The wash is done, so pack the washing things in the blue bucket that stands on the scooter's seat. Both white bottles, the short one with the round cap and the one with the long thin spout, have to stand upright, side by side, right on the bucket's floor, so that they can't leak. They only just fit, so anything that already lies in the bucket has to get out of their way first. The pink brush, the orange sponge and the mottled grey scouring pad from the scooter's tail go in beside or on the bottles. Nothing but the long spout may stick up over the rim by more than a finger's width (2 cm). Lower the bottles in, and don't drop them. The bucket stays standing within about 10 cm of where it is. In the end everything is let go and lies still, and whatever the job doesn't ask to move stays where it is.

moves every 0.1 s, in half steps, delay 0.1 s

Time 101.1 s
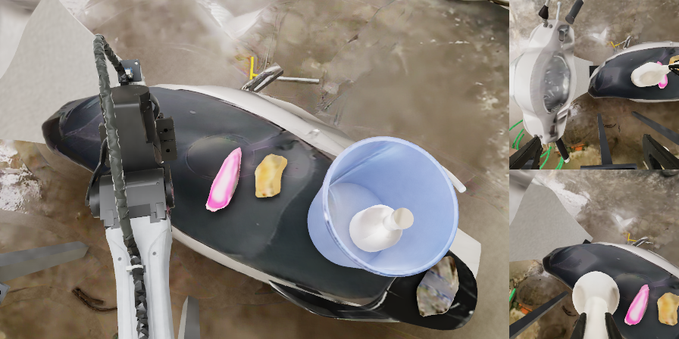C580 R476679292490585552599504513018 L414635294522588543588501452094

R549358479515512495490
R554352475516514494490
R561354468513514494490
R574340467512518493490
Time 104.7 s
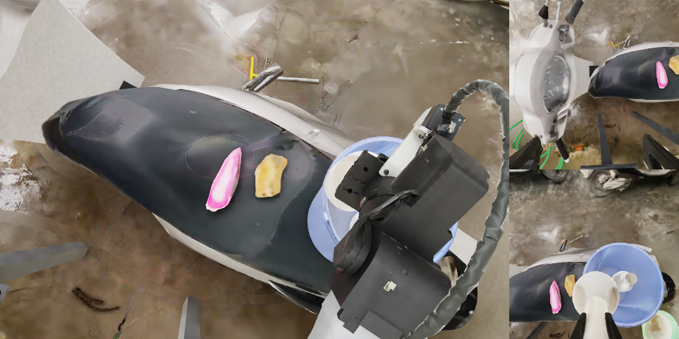C580 R560640269537581545584491447018 L414635294522588543588501452094

R516448486514506485490
R510446488514506485490
R510446488514506485490
R510446488514506485490
R510446488514506485490
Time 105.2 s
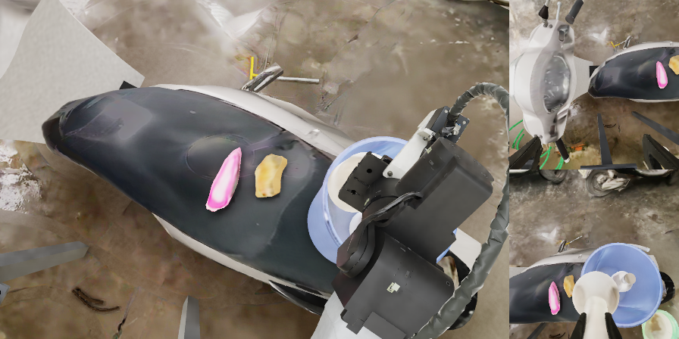C580 R561640269537581545584491447018 L414635294522588543588501452094

R510450488513504487490
R508460491511504490490
R506478494507502493490
R503496502
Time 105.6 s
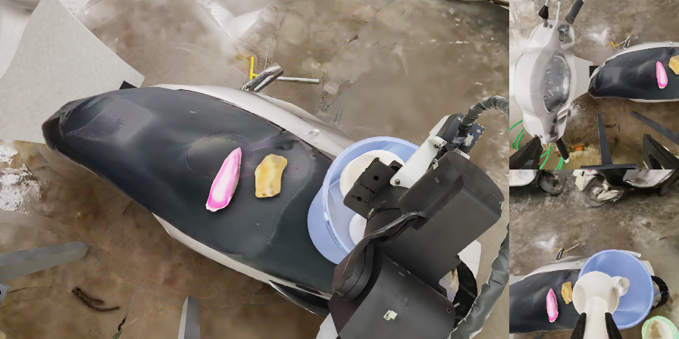C580 R562633267543575549582489444018 L414635294522588543588501452094

R502508504
R499508504
R499506504
R499506504
R499506504
R501506503
R499506504
R501506503
R501506503
R507528500498500503490
R515550495
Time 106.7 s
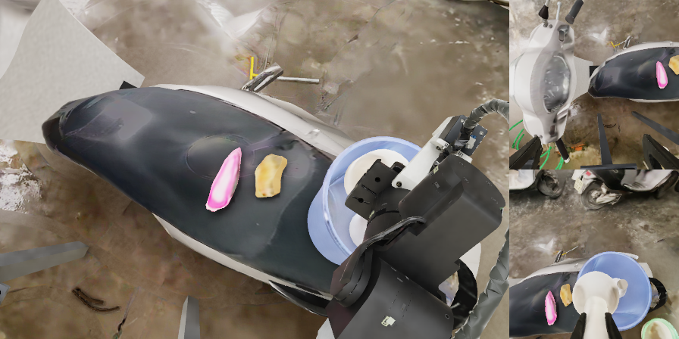C580 R562633267544575550582489444018 L414635294522588543588501452094

R526568493493498507490
R533564490493498507490
R536548500496496507490
R536560514493494510490
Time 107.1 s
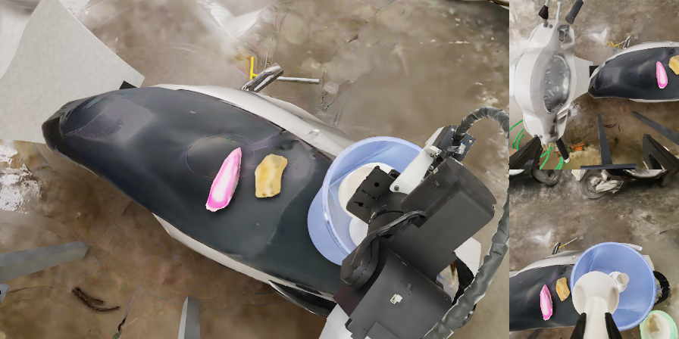C580 R567644265541579545582489444018 L414635294522588543588501452094

R532580521487492516490
R526590519484490518490
R520584518484490518490
R519570515487492516490
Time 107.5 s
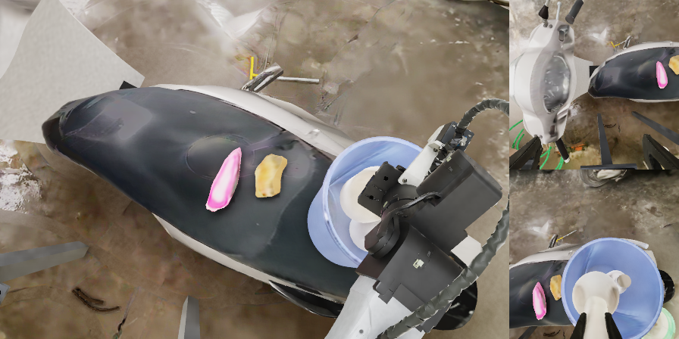C580 R572660268534586538584490447018 L414635294522588543588501452094

R515562514491494513490
R510564511491494513490
R501572506493496510490
R496580499493496510490
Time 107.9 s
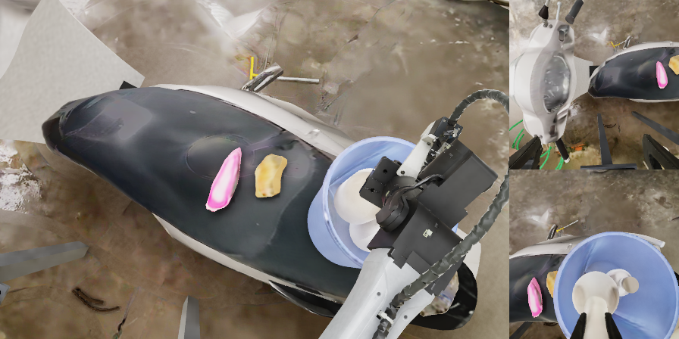C580 R575670270530589535586491450018 L414635294522588543588501452094

R491586492496498509490
R490582489497498508490
R495574490498498506490
R499562490
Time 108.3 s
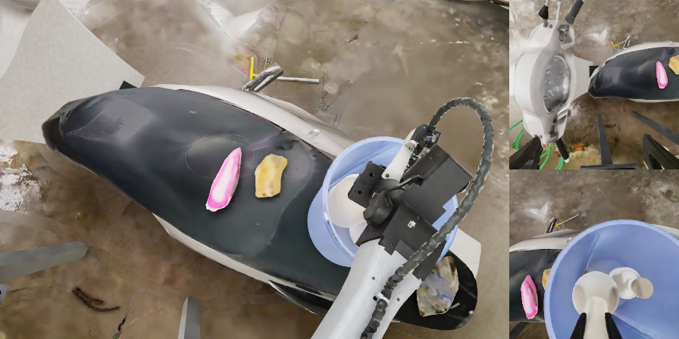C580 R574684268527591532586492450018 L414635294522588543588501452094

R503556492
R501556491
R498542492
R497542491
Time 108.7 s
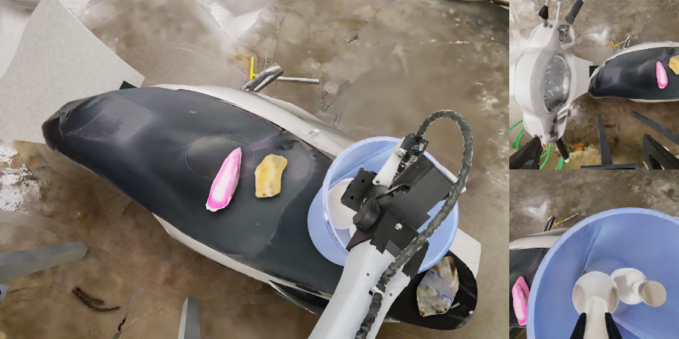C580 R575691268528590534586491451018 L414635294522588543588501452094

R499540490
R496542488498500506490
R495542485497500508490
R494540487496500507490
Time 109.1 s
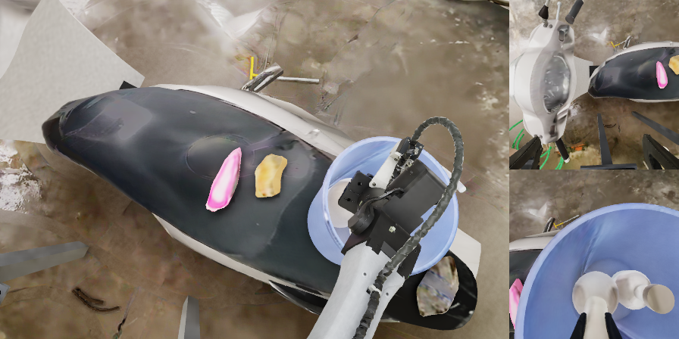C580 R575695268529589536587492451018 L414635294522588543588501452094

R494540487496500507490
R493536488495500508490
R494536487495500508490
R493536486495500508490
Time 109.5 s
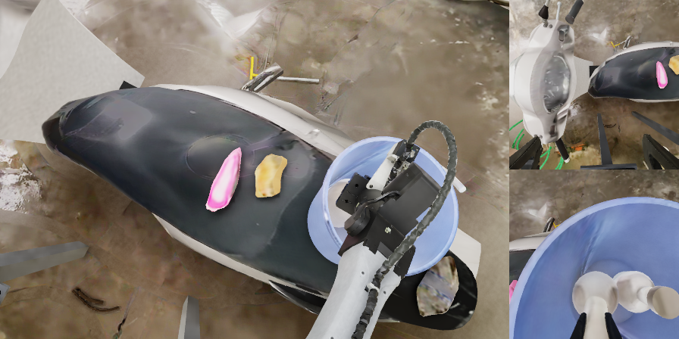C580 R575697268529589536587492451018 L414635294522588543588501452094

R492538483495500508490
R492534483495500508490
R494528484495500508490
R493524486495500508490
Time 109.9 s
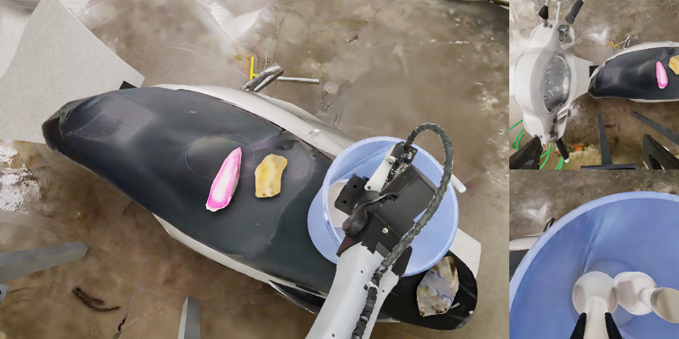C580 R575700267529589537587492451018 L414635294522588543588501452094

R493522486495500508490
R493522486493500507490
R493522486493500507490
R492520487493500507490
R492516487495500508490
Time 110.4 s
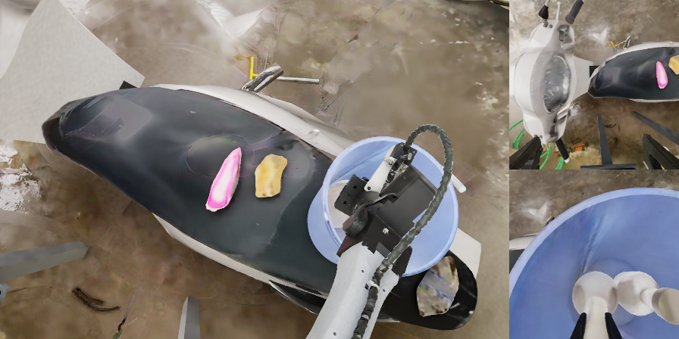C580 R575701267528589536587493451018 L414635294522588543588501452094

R492510490496500507490
R491504492497500505490
R490504493
R491504492
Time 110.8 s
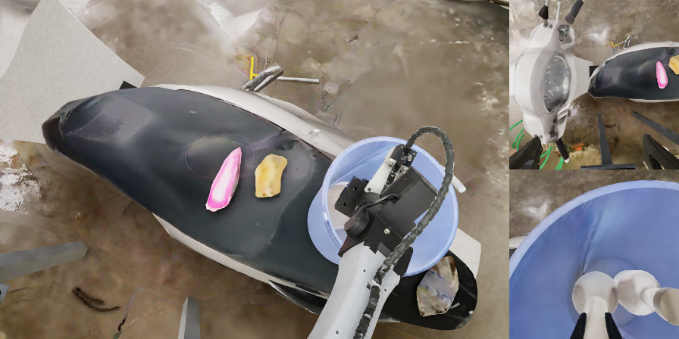C580 R575702266527589536587493451018 L414635294522588543588501452094

R491504492
R493504493
R493504493
R494504494
R495502497
R495502497
R495502497
R495502497
R495502497
R495502497
R495502497
R495502497
R495502497
R497502498
R497502498497500501528
R497502498497500501528
R498500499500500500523
